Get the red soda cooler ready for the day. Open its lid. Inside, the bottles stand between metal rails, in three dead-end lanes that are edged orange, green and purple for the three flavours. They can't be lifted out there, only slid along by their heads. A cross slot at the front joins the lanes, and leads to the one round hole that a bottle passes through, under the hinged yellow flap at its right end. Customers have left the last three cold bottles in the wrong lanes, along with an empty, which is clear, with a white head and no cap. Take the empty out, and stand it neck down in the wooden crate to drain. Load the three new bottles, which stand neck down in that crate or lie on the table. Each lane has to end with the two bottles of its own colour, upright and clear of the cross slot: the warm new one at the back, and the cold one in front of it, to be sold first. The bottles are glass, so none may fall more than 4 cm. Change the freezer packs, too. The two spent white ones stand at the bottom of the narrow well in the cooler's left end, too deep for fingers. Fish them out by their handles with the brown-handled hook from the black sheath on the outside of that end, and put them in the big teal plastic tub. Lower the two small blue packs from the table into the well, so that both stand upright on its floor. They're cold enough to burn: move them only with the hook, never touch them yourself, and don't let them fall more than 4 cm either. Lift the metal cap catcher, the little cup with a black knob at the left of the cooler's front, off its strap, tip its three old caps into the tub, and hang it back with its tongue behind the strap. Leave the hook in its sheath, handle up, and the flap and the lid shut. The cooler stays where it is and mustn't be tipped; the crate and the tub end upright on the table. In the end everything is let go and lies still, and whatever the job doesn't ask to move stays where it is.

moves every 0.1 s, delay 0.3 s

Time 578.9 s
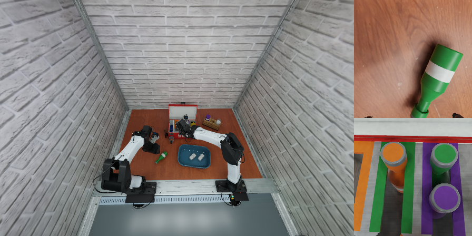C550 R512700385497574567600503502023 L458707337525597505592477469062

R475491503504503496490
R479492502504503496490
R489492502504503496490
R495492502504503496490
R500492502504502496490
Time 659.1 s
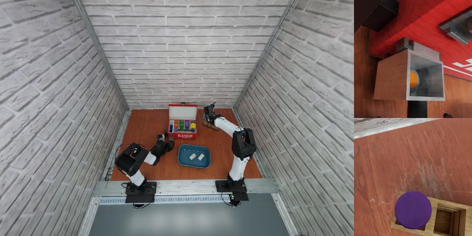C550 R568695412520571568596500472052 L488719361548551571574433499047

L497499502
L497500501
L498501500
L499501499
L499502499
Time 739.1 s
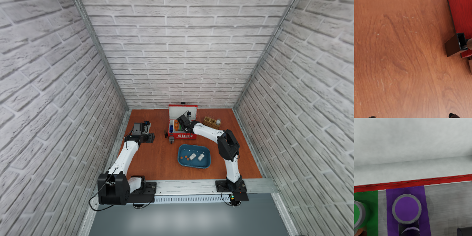C550 R521699396510571570599500487034 L448691361516581556598492483056

R505464488496497502500
R512464487493496502500
R522467491489494503516
R529470495485492504516
R532479500484492504509
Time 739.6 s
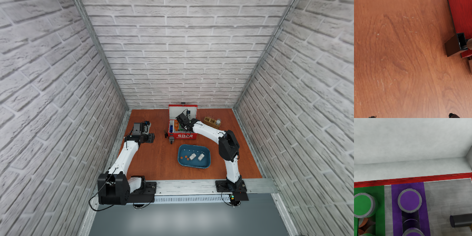C550 R520694393511573567599497488034 L448691361516581556598492483056

R528486499483490504500
R514494496487490504500
R502500496491490504500
R495503494494492503500
R494501496496494503500
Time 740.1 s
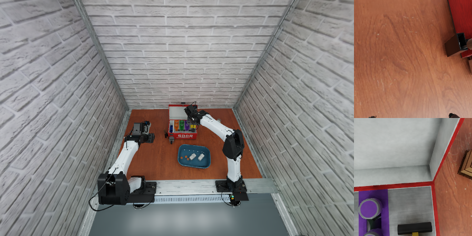C550 R533687396508583555599497490049 L448691361516581556598492483056

R495500497497495502500
R496499498498496502500
R497498499499497502500
R497498500499497502500
R497498500499498502500
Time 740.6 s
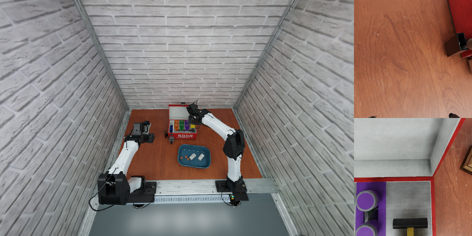C550 R533688395504586551600498496049 L448691361516581556598492483056

R497498500
R499498500
hold
hold
hold
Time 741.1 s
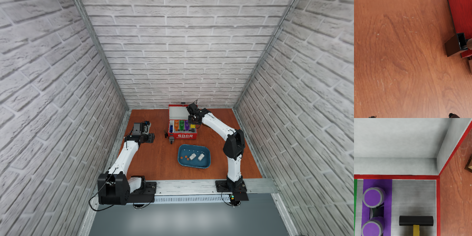C550 R532687395501587550600500499049 L448691361516581556598492483056

hold
R501508505
R501516511
R501522514
R500527516
R499522511
R498515505
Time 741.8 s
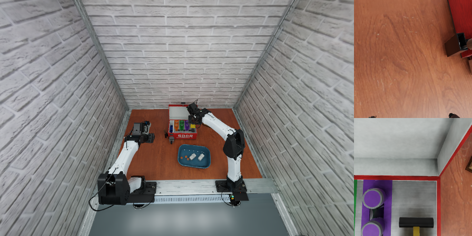C550 R532688396500587550600500499049 L448691361516581556598492483056

R499510502
R500509501
R500509500
R500509500
R500507499
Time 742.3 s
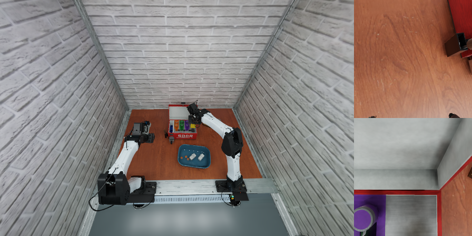C550 R533692399501587550600500498049 L448691361516581556598492483056

R500505500
R500503500
hold
hold
R500501500500499500479
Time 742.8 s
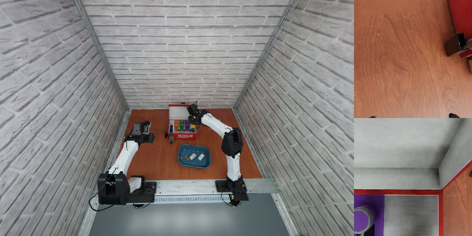C550 R533694399501587550600500498049 L448691361516581556598492483056

R500501500500499500479
R500501500500500500488
hold
hold
hold
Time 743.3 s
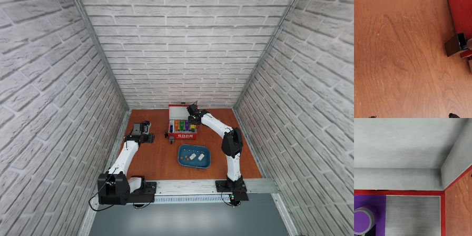C550 R532694399500587550600501499033 L448691361516581556598492483056

R499494490500500499506
R498488481
R499487469
R498485457
R497492448
R497505445495500500500
R498517454494500500500
R499525464494500500500
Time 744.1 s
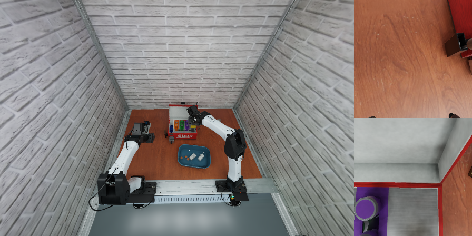C550 R532691395500584554600501499033 L448691361516581556598492483056

R499525477495500500500
R499522487
R499507497
R500503499
R500503499
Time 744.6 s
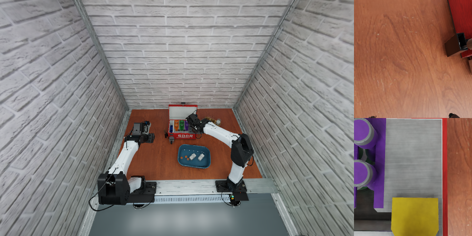C550 R532697379500587549600501499033 L448691361516581556598492483056

R500503499
R500503499
R500503499
R500503499
R500503499
R500503499
R500503499
R500503499
R500503499
R500503499
R500503499500500500526
R500503499500500500526
R499501499500500500517
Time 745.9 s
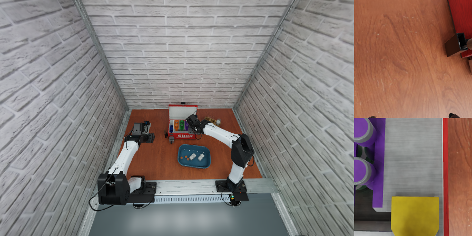C550 R532697379500587549600500499033 L448691361516581556598492483056

R498497501
R498496501
R498497501
R498486495
R498476489502499500500
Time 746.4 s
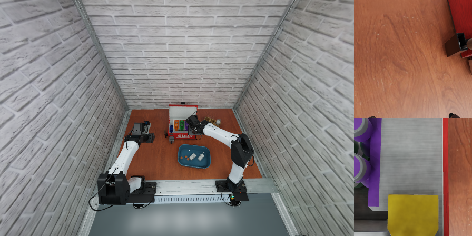C550 R532699379501587549600500499059 L448691361516581556598492483056

R495465492506498499500
R493454498511496499500
R486438521521495500500
R481428539530495500500
R473423558537497500500
R467423568540499501500
R466430575540502501500
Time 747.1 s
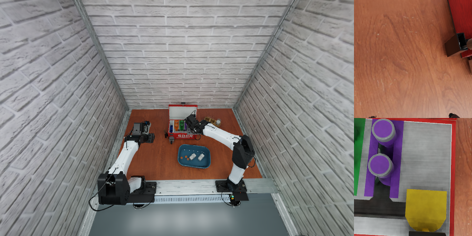C550 R528691379499583555600498504059 L448691361516581556598492483056

R468439576538505501500
R476450568533507501500
R483455560530508502500
R494466551522507503500
R501475545516506503500
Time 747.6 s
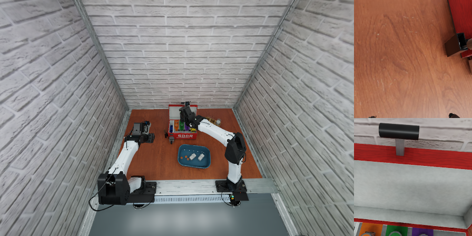C550 R514670404496552585600498506059 L448691361516581556598492483056

R505483539510505503500
R507488534507504502500
R504490521505502501500
R502490511504501501500
R500491504503500501500
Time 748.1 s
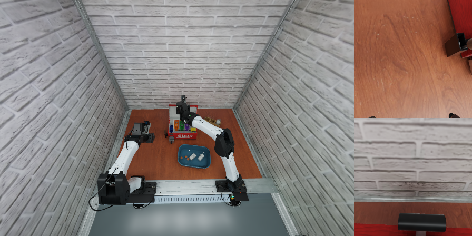C550 R510665421500535594600499500059 L448691361516581556598492483056

R499491503503500502500
R498491503503500502500
R498491503503500502500
R499492502503500502500
R499494502
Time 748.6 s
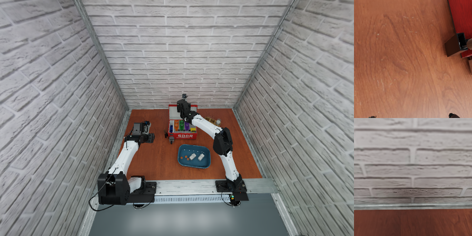C550 R511665425502533594600499499059 L448691361516581556598492483056

R500497501
hold
hold
hold
hold
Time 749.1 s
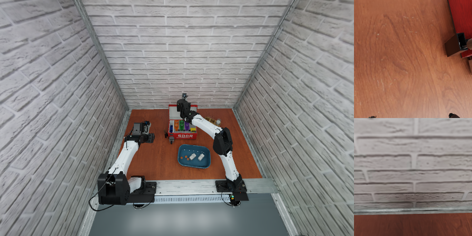C550 R511663426501531595600500499059 L448691361516581556598492483056

R500500500499500500471
R500500500499500500471
R500500500499500500484
R502501500499501499495
R502501500499501499495
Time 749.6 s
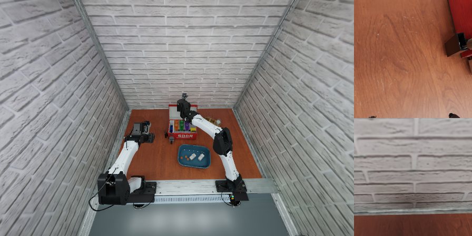C550 R511662426501531595600501499041 L448691361516581556598492483056

R502501500500501499495
R500498487498500500505
R498496474495500500500
R498496454492500500500
R498496437488500500500
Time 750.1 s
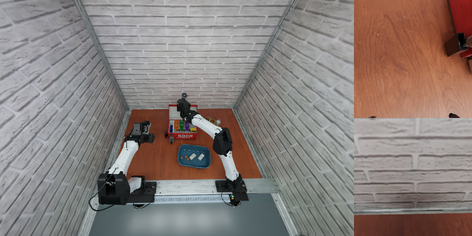C550 R510662426500531595600501499036 L448691361516581556598492483056

R497503427486500500500
R497510427486500500500
R498519428486500500500
R498526430486500500500
R498535434485500500500
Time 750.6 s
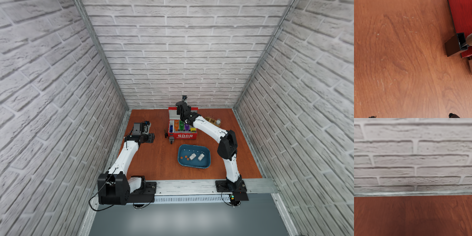C550 R510660411500539592600501499036 L448691361516581556598492483056

R498541438485500500500
R498549443485499500500
R498555447485499500500
R498560454485499500500
R498564460485499500500
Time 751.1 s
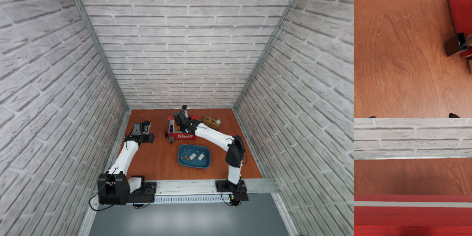C550 R510669388501553585600501499036 L448691361516581556598492483056

R499557471487499501500
R499550479489499501500
R499538486492499500500
R500532490494499500500
R500528493495499500500
